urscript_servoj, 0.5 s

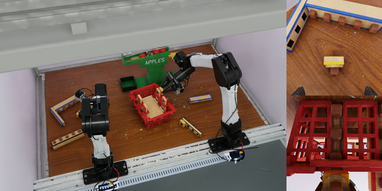R joints 17 112 79 -49 -60 100, 327 -64 121, -16 85 -50, -98 -18 1, 31. L joints -9 85 39 -14 -34 -42, 330 349 61, 50 49 -71, 68 -73 -3, 70. Camera -598 311 1164, 65 -19 -74, -27 -96 1
servoj([0.3041, 1.9596, 1.3807, -0.8477, -1.0488, 1.7490]) # right
rq_move(169) # right
servoj([-0.1593, 1.4883, 0.6855, -0.2432, -0.6020, -0.7364]) # left
rq_move(58) # left

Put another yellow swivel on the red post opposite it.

rq_move(196) # right
servoj([-0.0861, 1.5988, 0.6647, -0.0573, -0.5584, -0.6624]) # left
rq_move(55) # left
